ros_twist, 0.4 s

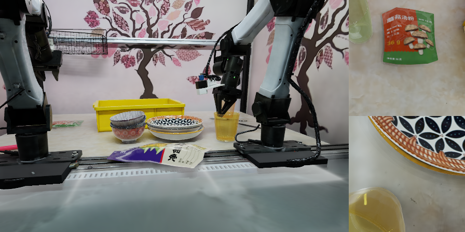R 179 -222 88, -10 28 -95, 99 7 -8, 5. L 286 360 210, 70 9 -71, 12 -99 0, 34. Camera -530 57 216, 97 -16 -18, -16 -99 0

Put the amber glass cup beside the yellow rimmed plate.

right_twist: {linear: {x: -0.003, y: 0.000, z: -0.020}, angular: {x: 0.00, y: 0.00, z: 0.00}}
right_gripper: {position: 0.000}
left_twist: {linear: {x: 0.000, y: 0.000, z: 0.000}, angular: {x: 0.00, y: 0.00, z: 0.00}}
left_gripper: {position: 0.034}
